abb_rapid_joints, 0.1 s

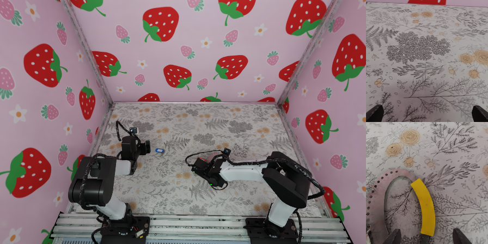R joints 58 99 51 -37 44 84, 252 -124 46, 61 -33 -72, -47 -88 0, 53. L joints -1 89 25 34 -2 -3, 386 301 69, 86 2 -52, 4 -100 2, 90. Camera -146 47 880, 64 2 -77, 2 -100 -1
T_ROB_R: MoveAbsJ [58.1,99.4,51.1,-37.1,44.0,83.9], vmax, fine, tool0;
T_ROB_R: g_MoveTo 53.2;
T_ROB_L: MoveAbsJ [-1.4,89.2,25.1,33.5,-2.4,-2.5], vmax, fine, tool0;
T_ROB_L: g_MoveTo 90.0;

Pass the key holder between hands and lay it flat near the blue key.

T_ROB_R: MoveAbsJ [56.5,100.5,49.4,-34.4,44.9,81.4], vmax, fine, tool0;
T_ROB_R: g_MoveTo 52.0;
